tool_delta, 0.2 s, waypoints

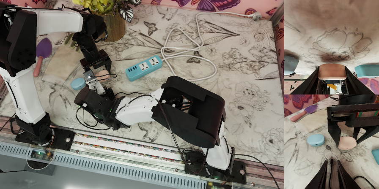R -173 662 330, -36 58 73, 89 -1 45, 26. L -163 674 410, 23 91 -33, 84 -2 54, 58. Camera 700, 0 90 43, 100 0 0

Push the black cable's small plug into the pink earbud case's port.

R500500500501500500500 L502498504503500502460
